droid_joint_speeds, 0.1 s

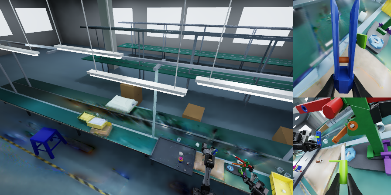R joints -36 77 12 37 -60 12, 295 -225 117, 86 45 -22, 25 -77 -59, 14. L joints 2 124 91 -30 49 40, 490 91 97, 31 -74 -59, -82 -53 23, 29. Camera -861 589 1754, 80 25 -54, 30 -95 0

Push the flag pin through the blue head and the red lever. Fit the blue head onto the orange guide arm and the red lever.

[-0.04, 0.07, 0.06, -0.04, -0.15, -0.03, 1.00, -0.18, 0.10, -0.19, 0.56, 0.35, 0.08, 1.00]
